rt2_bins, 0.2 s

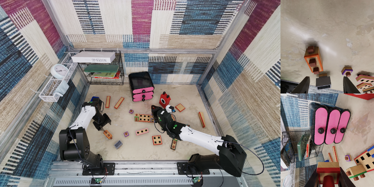R 335 -53 197, 88 31 -36, -30 -22 -93, 31. L 249 281 91, -7 -23 -97, 64 -75 13, 52. Camera -105 47 911, 63 -1 -78, -1 -100 1

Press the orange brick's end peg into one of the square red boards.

0 128 128 128 128 128 128 255 125 126 118 130 129 132 104
